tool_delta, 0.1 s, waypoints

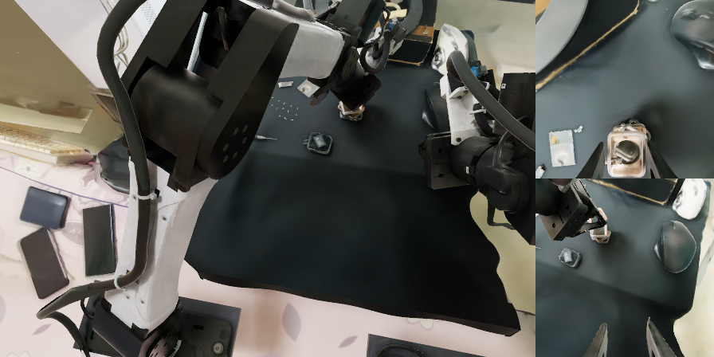R 198 515 228, -11 82 57, 99 4 14, 33. L 110 611 396, 35 89 31, 61 3 -79, 35. Camera 681, -8 94 34, 100 9 0

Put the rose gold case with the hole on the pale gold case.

R500500500500500500501 L482501519497495499495
